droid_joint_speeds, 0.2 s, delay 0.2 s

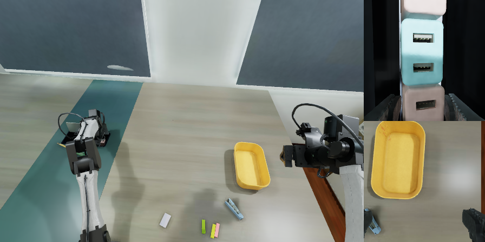R joints -12 76 99 -83 -5 -12, 277 -353 314, 50 -2 -87, 2 -100 3, 81. L joints 21 155 135 -53 -16 -68, 519 563 -29, 15 36 -92, 99 0 16, 35. Camera -80 39 838, 69 2 -73, 7 -100 3

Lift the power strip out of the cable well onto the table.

[0.00, 0.00, 0.00, 0.00, 0.00, 0.00, 0.00, 0.07, -0.04, 0.11, -0.21, 0.20, 0.00, 1.00]
